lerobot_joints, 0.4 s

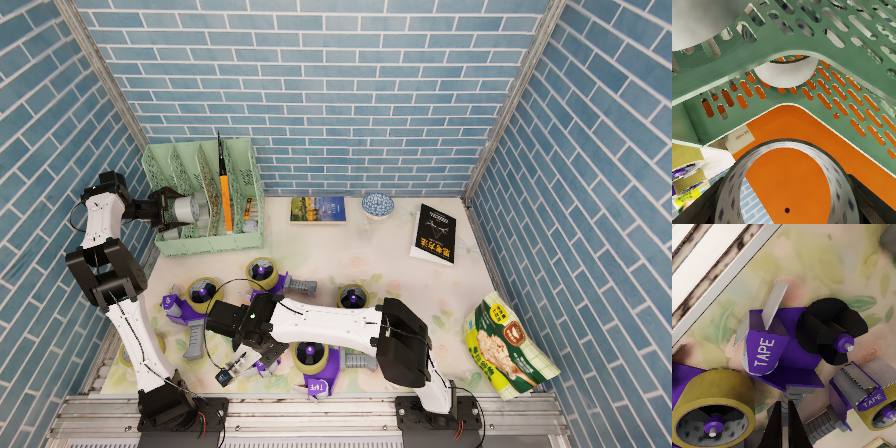R joints 76 117 102 -64 7 -63, 125 114 117, 15 15 -98, 65 73 21, 5. L joints 26 138 132 -68 52 -70, 521 407 163, 50 -63 -59, 84 17 52, 80. Camera -124 -48 880, 64 -1 -77, -1 -100 1
{"right_j1.pos": 76.0, "right_j2.pos": 116.9, "right_j3.pos": 101.6, "right_j4.pos": -64.2, "right_j5.pos": 7.0, "right_j6.pos": -63.1, "right_grip.pos": 5, "left_j1.pos": 25.8, "left_j2.pos": 137.7, "left_j3.pos": 132.0, "left_j4.pos": -67.8, "left_j5.pos": 52.0, "left_j6.pos": -70.2, "left_grip.pos": 88}

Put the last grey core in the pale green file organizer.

{"right_j1.pos": 76.2, "right_j2.pos": 114.4, "right_j3.pos": 100.0, "right_j4.pos": -63.1, "right_j5.pos": 7.1, "right_j6.pos": -64.7, "right_grip.pos": 4, "left_j1.pos": 25.3, "left_j2.pos": 138.7, "left_j3.pos": 132.0, "left_j4.pos": -68.1, "left_j5.pos": 50.2, "left_j6.pos": -71.4, "left_grip.pos": 76}
